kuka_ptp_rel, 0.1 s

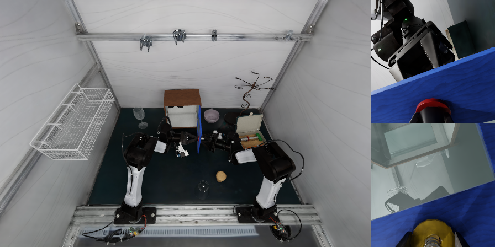R joints 20 107 40 57 -44 100, 375 -45 134, 43 89 -12, -31 2 -95, 43. L joints -21 125 61 62 71 116, 376 -4 135, -3 -100 0, 40 -1 -92, 24. Camera -130 65 883, 64 -1 -77, -1 -100 1

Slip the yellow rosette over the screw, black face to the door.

R: PTP_REL {A1 -0.41, A2 0.76, A3 0.37, A4 0.58, A5 -1.04, A6 -0.31}
R: GRIP(33.0)
L: PTP_REL {A1 0.00, A2 0.32, A3 -0.03, A4 1.18, A5 -0.07, A6 -0.85}
L: GRIP(0.1)
